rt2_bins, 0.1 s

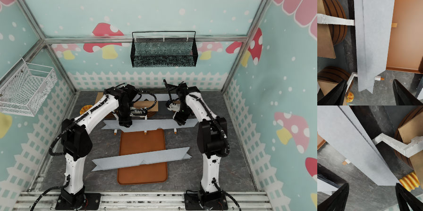R 412 -223 115, 9 -3 -100, 84 -54 9, 77. L 393 99 134, 16 1 -99, -99 -6 -16, 78. Camera -119 -75 894, 63 0 -78, 0 -100 0

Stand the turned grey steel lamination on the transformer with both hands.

0 128 128 128 127 128 137 40 128 124 128 129 128 129 41
